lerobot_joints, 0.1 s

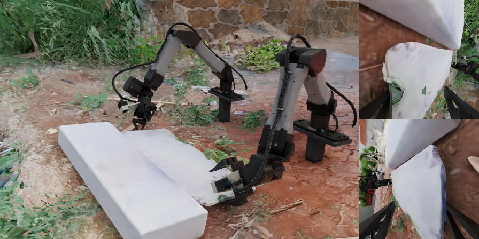R joints 3 139 82 1 -48 16, 499 -148 96, 33 76 -56, 19 -64 -75, 93. L joints 23 141 70 -1 56 -3, 437 332 50, 49 -69 -53, 3 -59 81, 93. Camera 905 1028 550, -41 -85 -33, -90 44 0
{"right_j1.pos": 2.8, "right_j2.pos": 139.1, "right_j3.pos": 81.8, "right_j4.pos": 0.8, "right_j5.pos": -48.0, "right_j6.pos": 16.1, "right_grip.pos": 100, "left_j1.pos": 23.5, "left_j2.pos": 140.8, "left_j3.pos": 70.3, "left_j4.pos": -1.3, "left_j5.pos": 56.1, "left_j6.pos": -3.3, "left_grip.pos": 100}

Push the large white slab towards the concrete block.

{"right_j1.pos": 2.6, "right_j2.pos": 142.1, "right_j3.pos": 82.0, "right_j4.pos": -1.4, "right_j5.pos": -48.1, "right_j6.pos": 15.6, "right_grip.pos": 100, "left_j1.pos": 22.8, "left_j2.pos": 140.7, "left_j3.pos": 69.6, "left_j4.pos": -0.3, "left_j5.pos": 55.3, "left_j6.pos": -3.7, "left_grip.pos": 100}
